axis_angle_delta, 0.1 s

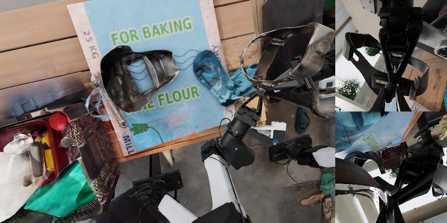R 342 -106 181, -15 94 -31, -94 -4 35, 10. L 324 -76 177, 79 -60 13, -21 -46 -86, 17. Camera 432 235 623, -19 -6 -98, -23 -97 10

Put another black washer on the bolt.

right position: 0.0 0.0 0.0; rotation: -0.44 -0.75 0.50 0.1; gripper: 0.0
left position: -0.1 0.0 0.5; rotation: -0.64 -0.52 -0.57 1.0; gripper: 1.5
